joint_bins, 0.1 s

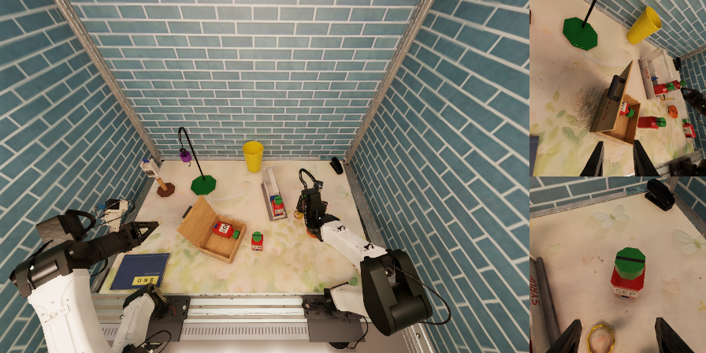R joints 16 79 39 1 25 22, 374 -274 119, 78 -22 -59, -30 -95 -4, 68. L joints 36 45 61 -78 49 9, 186 284 270, 70 -42 -57, -1 -81 58, 26. Camera -58 -60 801, 64 -1 -77, -1 -100 1

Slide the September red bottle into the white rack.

129 134 133 126 132 132 182 128 128 128 128 128 128 70
